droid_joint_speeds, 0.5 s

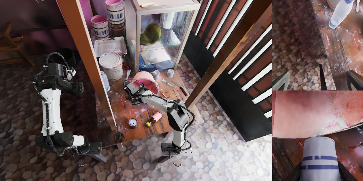R joints 48 108 85 -44 13 74, 328 -7 108, 43 13 -90, -41 -86 -32, 54. L joints 12 78 99 -83 7 12, 281 347 304, 48 -3 -88, -3 -100 1, 94. Camera -172 -15 973, 56 -1 -83, 1 -100 2

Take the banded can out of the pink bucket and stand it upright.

[-0.02, 0.26, 0.30, -0.15, -0.53, 0.42, 0.86, 0.00, 0.00, 0.00, 0.00, 0.00, 0.00, 0.00]
